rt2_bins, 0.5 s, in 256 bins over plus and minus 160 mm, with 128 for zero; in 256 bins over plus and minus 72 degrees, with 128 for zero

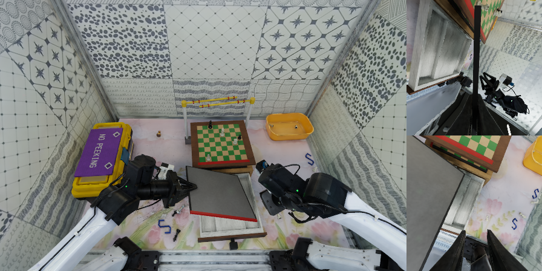R 160 -172 247, 42 9 -90, 44 -89 12, 35. L 174 79 272, 23 -88 -42, 40 -31 86, 6. Camera -99 49 879, 63 -1 -78, 0 -100 1

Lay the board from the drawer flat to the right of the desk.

0 96 159 185 115 97 178 146 144 157 180 122 132 146 255
